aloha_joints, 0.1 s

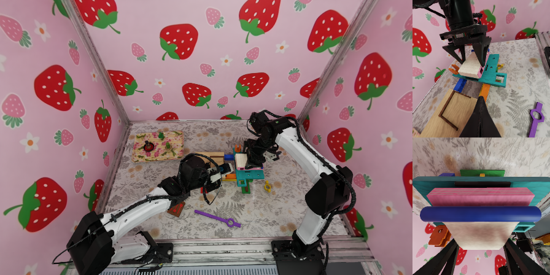R joints 23 104 102 -78 -18 115, 320 -113 200, 1 35 -94, -100 1 -1, 72. L joints -46 72 47 -1 15 27, 244 -9 225, 41 -81 -42, -90 -30 -30, 0. Camera -107 71 893, 63 -1 -78, -2 -100 0
[-0.802, 1.254, 0.816, -0.013, 0.267, 0.472, 0.00, 0.405, 1.822, 1.773, -1.368, -0.319, 2.003, 0.75]

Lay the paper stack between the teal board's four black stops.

[-0.802, 1.254, 0.816, -0.013, 0.267, 0.472, 0.00, 0.410, 1.831, 1.776, -1.371, -0.324, 2.010, 0.32]
